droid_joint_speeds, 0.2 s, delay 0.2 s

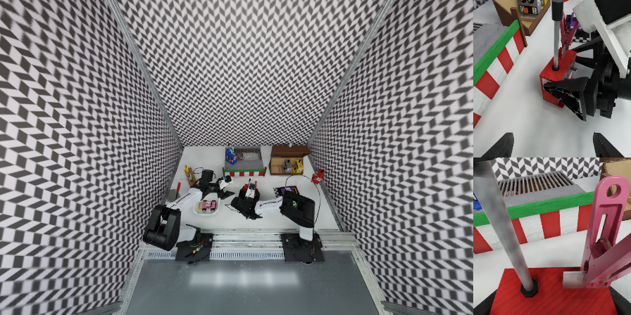R joints 67 111 53 2 68 58, 285 -21 76, 93 -16 -32, -19 -98 -6, 80. L joints -16 76 37 -9 47 40, 266 102 127, 23 -83 -50, -96 -27 0, 70. Camera -112 59 896, 63 1 -77, 0 -100 -1

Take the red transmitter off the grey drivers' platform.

[0.01, 0.00, -0.03, 0.02, 0.02, -0.01, 0.63, 0.00, 0.00, 0.00, 0.00, 0.00, 0.00, 0.34]
